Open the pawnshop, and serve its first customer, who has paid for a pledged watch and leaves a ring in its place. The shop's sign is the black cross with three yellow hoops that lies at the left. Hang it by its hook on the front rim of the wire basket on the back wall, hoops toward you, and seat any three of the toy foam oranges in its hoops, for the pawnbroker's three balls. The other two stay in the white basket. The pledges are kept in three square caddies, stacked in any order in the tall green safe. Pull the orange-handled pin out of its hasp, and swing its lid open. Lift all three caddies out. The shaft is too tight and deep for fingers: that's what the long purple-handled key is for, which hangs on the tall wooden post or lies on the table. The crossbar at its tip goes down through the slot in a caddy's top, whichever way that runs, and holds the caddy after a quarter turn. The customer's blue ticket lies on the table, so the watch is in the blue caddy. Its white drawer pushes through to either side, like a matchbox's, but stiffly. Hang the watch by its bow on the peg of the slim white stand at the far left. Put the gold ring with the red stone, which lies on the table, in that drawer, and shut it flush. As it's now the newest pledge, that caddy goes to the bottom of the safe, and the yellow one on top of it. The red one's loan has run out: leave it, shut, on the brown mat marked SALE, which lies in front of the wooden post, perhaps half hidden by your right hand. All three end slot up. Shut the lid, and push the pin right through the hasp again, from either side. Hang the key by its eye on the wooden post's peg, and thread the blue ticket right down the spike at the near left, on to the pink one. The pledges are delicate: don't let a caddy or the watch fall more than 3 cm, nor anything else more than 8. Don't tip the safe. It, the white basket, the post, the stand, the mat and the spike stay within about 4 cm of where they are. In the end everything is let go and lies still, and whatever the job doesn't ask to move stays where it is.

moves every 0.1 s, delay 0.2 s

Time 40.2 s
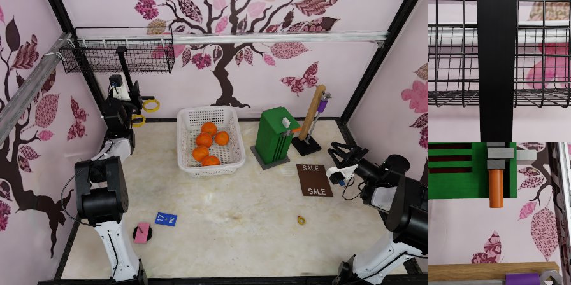C549 R600662391435499576501400499034 L423630438498481598600500502049

L501489451505501501500
L500476448509501501500
L500473463509501501500
L506484467504501500500
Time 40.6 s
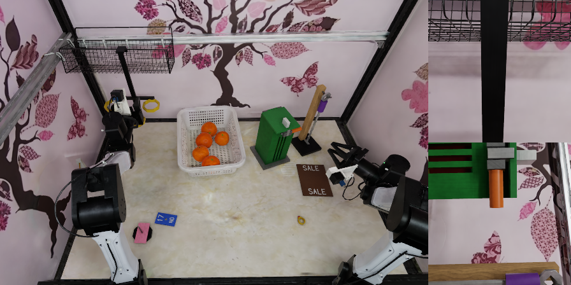C549 R600662391435499576501400499034 L423639426498488599600499502049

L511496467498500499500
L515508461492500498500
L516506470490499498507
L518506481488499498507
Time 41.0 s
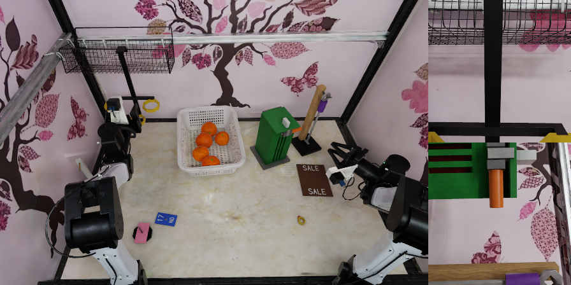C549 R600662391435499576501400499034 L425639415497490599600498502049

L519512490486498497500
L517521492483497497500
L522524492479496496505
L528522492476496496505
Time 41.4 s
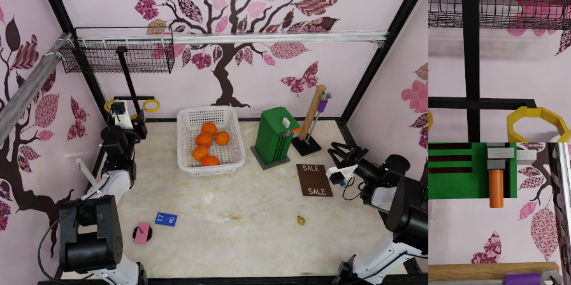C549 R600662391435499576501400499034 L431640410498500600600496502056

L534518492474496496507
L534513492474495495505
L532515491473494495507
L531519489471493495505
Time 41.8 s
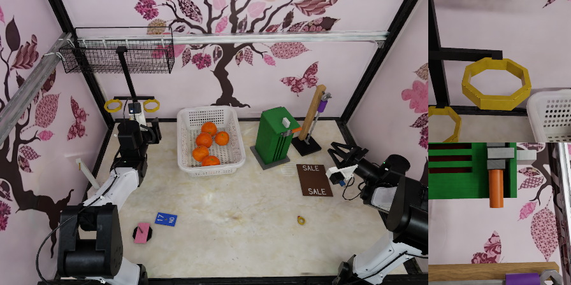C549 R600662391435499576501400499034 L444647410499524597600494503064

L530524489470493495507
L531531489468493495505
L531536487467493495506
L531534486466493496500
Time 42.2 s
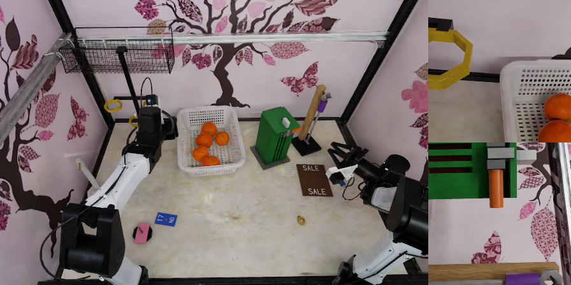C549 R600662391435499576501400499034 L457649409499547588599490506072

L531531484467494496507
L530528483468494496505
L518523482475494498500
L516521482477495498505
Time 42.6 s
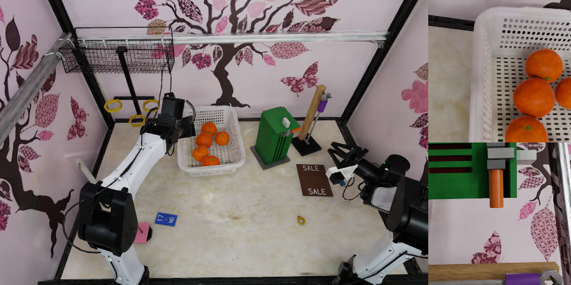C549 R600662391435499576501400499034 L470657409500570571599488511080

L515519482479495498505
L518514486481496498500
L516513486483498498500
L513512487486498499500
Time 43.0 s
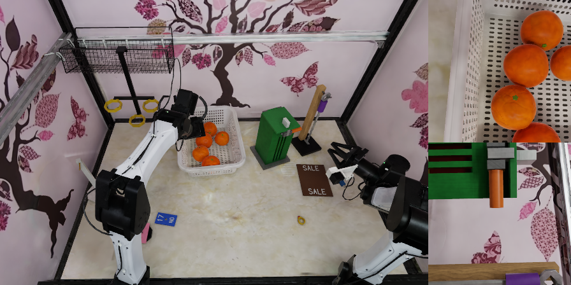C549 R600662391435499576501400499034 L476661408500582558598488517084

L510509489488498499500
L510507492490498499500
L510506493491499499500
L509506493492499499500
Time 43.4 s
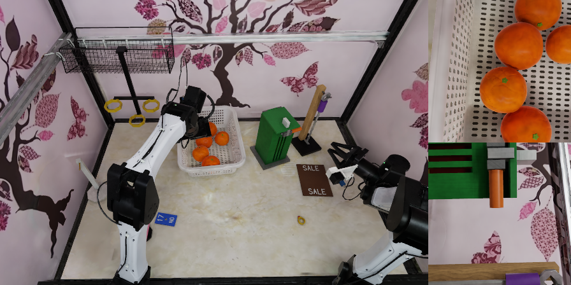C549 R600662391435499576501400499034 L480663407501587549598489519084

L509506493492499499500
L509505494493499499500
L507504494494499499500
L504504493495499500500
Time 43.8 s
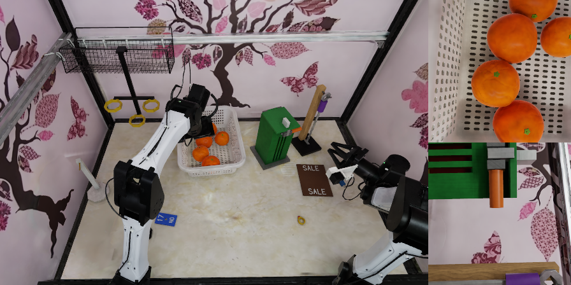C549 R600662391435499576501400499034 L482664407502589546597488519084

L501503493496499500500
L501502494497499500500
L501502495497499500500
L501502495497499500500
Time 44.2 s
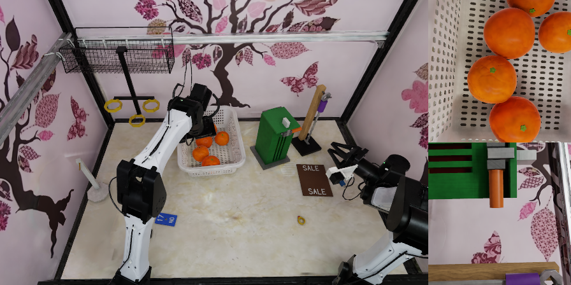C549 R600662391435499576501400499034 L483665407502590544597488520084

L501501496
L501501497
L501501498
hold
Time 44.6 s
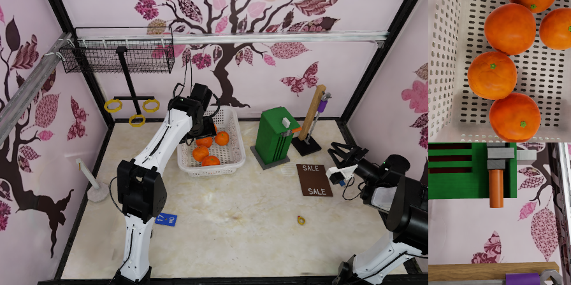C549 R600662391435499576501400499034 L483665405502591542597489520084

hold
hold
hold
hold
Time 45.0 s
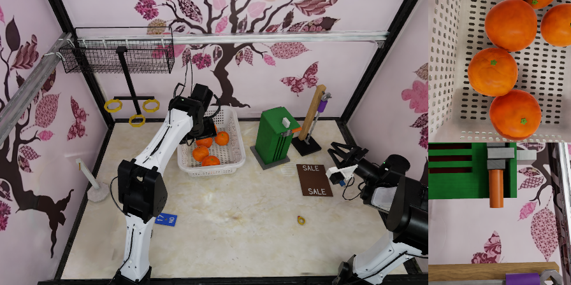C549 R600662391435499576501400499034 L483665405501591541597489521084

L500510507
L500521513502500500500
L500534518502500500505
L499544520502500500505
L499542521
L500541521503500499500
L499539521504501499500
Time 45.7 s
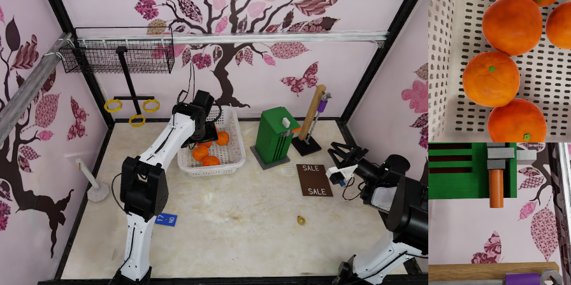C549 R600662391435499576501400499034 L484677408501592540597490521088

L497533518503500499500
L496533517
L495533516
L494525511
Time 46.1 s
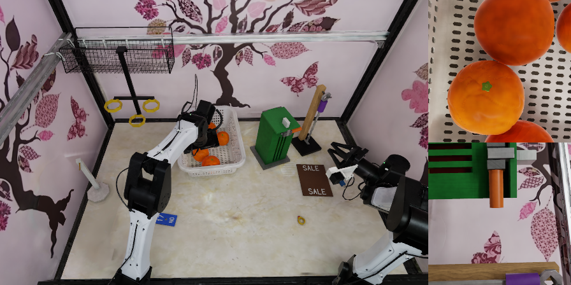C549 R600662391435499576501400499034 L486688412502591541597489521088

L494525510
L494523510
L494523510
L493525508
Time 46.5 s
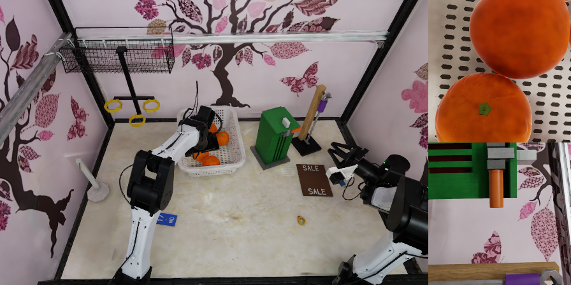C549 R600662391435499576501400499034 L486695415502591542597488521088

L493522506500501501500
L493518505
L493516504
L492515503
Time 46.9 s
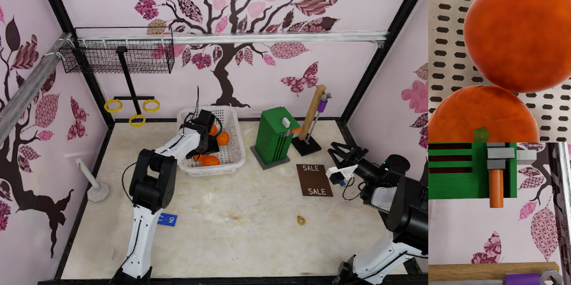C549 R600662391435499576501400499034 L486700416502591542597488521088

L492516503
L492517503
L492515502
L492512501
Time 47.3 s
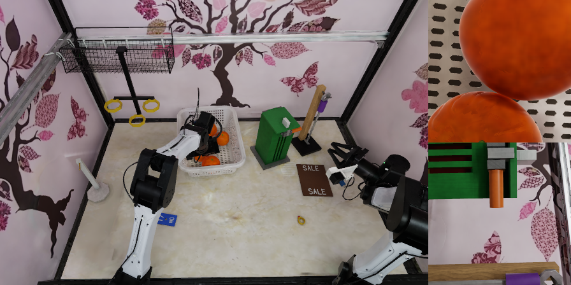C549 R600662391435499576501400499034 L486703417503591542597488521088

L492509501
L492507501
L492507501
L493506500
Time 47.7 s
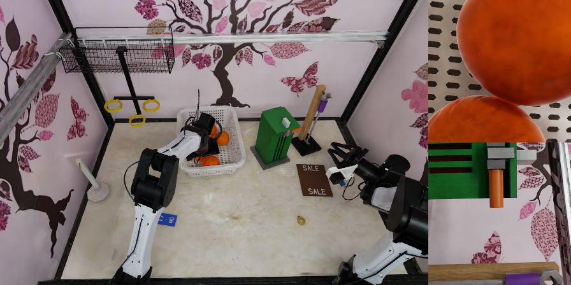C549 R600662391435499576501400499034 L486704417503590543597488520088

L496504500
L499502500
hold
hold
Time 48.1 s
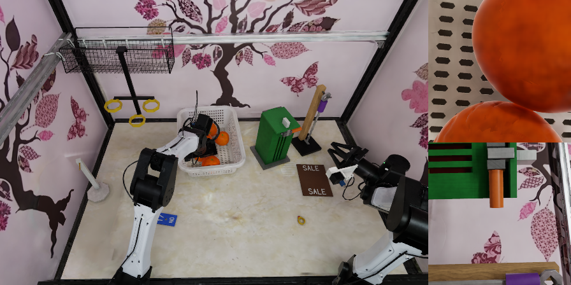C549 R600662391435499576501400499034 L484705417502591542597488520088

hold
L500500499499500501495
L500500499499500501495
L500500499499500501493
L500498500499500500493
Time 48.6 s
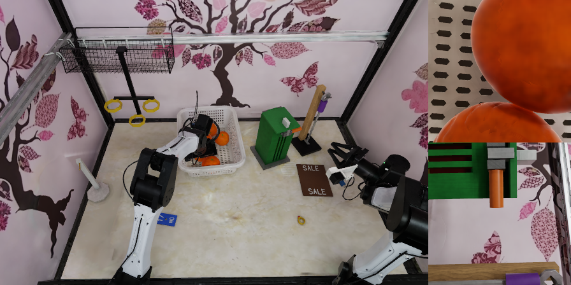C549 R600662391435499576501400499034 L484706417502591542597489520084

L500497500500500500493
L501496501500500500493
L501497501501500500493
L501497501501500500493
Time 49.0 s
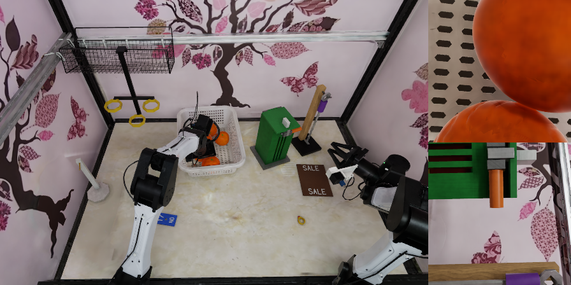C549 R600662391435499576501400499034 L484706417502591541597489520075

L501498501501500500493
L501498501501500500493
L500498501501500500493
L500498501500500500493
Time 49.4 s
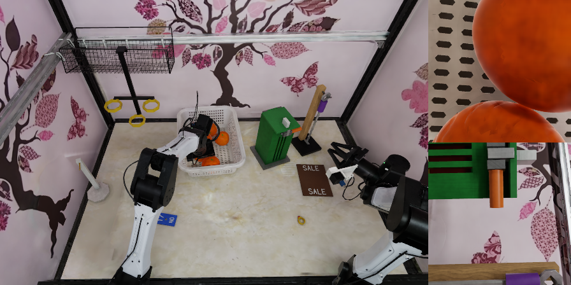C549 R600662391435499576501400499034 L484706417502591541597489520068

L500498501500500500495
L501498501500500500495
L499487496500500500506
L497476492499500501500
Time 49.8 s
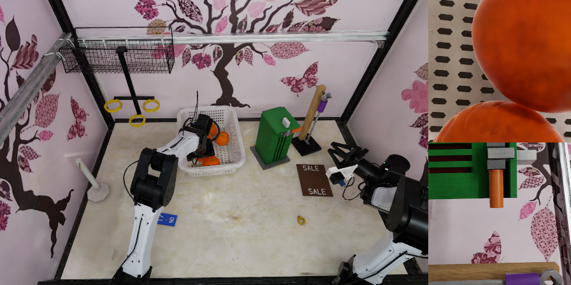C549 R600662391435499576501400499034 L484705417502591542597489520066

L496456487
L495436485499500500500
L490418485504500500500
L486410485507500500500
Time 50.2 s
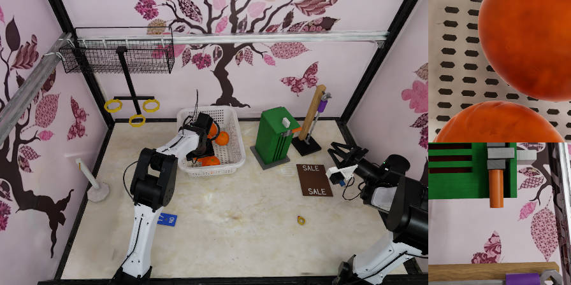C549 R600662391435499576501400499034 L483701415500593538597491521066

L473419486514501502500
L461429490519502504500
L451449492522502505500
L450462497524502505500
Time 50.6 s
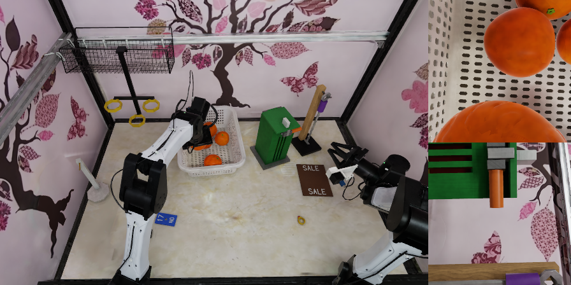C549 R600662391435499576501400499034 L479677411502588548598489517066

L463472503522502504500
L466473506523503504500
L466470506526504504500
L469471504523503504500
